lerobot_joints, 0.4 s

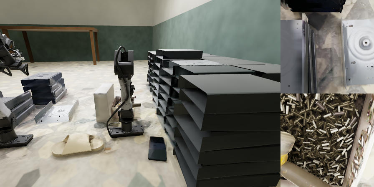R joints -5 82 63 -69 1 -6, 242 -333 126, 5 -1 -100, 1 -100 1, 36. L joints 12 77 99 -85 7 12, 271 347 320, 47 -1 -88, -3 -100 0, 92. Camera -682 -289 514, 92 -14 -36, -15 -99 0
{"right_j1.pos": -5.5, "right_j2.pos": 81.8, "right_j3.pos": 62.7, "right_j4.pos": -68.7, "right_j5.pos": 0.8, "right_j6.pos": -5.7, "right_grip.pos": 39, "left_j1.pos": 11.9, "left_j2.pos": 76.8, "left_j3.pos": 99.2, "left_j4.pos": -85.5, "left_j5.pos": 6.9, "left_j6.pos": 11.9, "left_grip.pos": 100}

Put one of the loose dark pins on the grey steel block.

{"right_j1.pos": 1.9, "right_j2.pos": 88.8, "right_j3.pos": 66.3, "right_j4.pos": -62.3, "right_j5.pos": 14.1, "right_j6.pos": 54.2, "right_grip.pos": 40, "left_j1.pos": 11.9, "left_j2.pos": 76.8, "left_j3.pos": 99.2, "left_j4.pos": -85.5, "left_j5.pos": 6.9, "left_j6.pos": 11.9, "left_grip.pos": 100}
